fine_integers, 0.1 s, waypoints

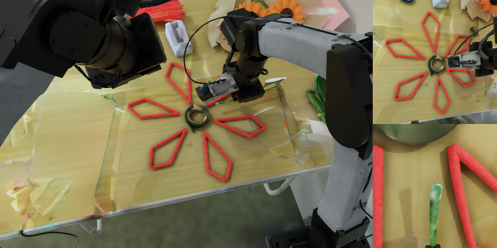R 376 -240 30, 5 1 -100, 99 11 5, 3. L 304 -12 321, 44 -31 -84, 1 -94 34, 27. Camera -4 1 703, 44 -13 -89, -23 -97 3
37625,-24021,3040,20696,23211,681,289,30394,-1199,32068,27271,1197,6312,2730

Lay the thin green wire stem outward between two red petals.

36921,-23486,1338,20907,23528,124,96,30383,-1176,32115,27195,1180,6334,2794
